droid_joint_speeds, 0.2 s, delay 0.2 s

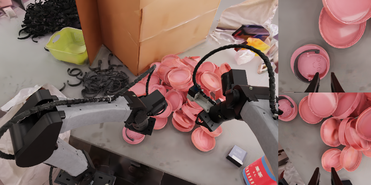R joints 12 79 67 -61 -17 -42, 273 -122 165, 22 34 -91, 84 -54 0, 21. L joints -40 80 49 -45 -11 -36, 230 80 74, 30 -1 -95, -4 -100 0, 21. Camera -109 -8 717, 61 18 -77, 29 -96 0

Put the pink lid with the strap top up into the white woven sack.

[0.00, 0.00, 0.00, 0.00, -0.01, 0.00, 0.76, -0.04, 0.26, -0.13, 0.30, -0.03, -0.07, 0.76]
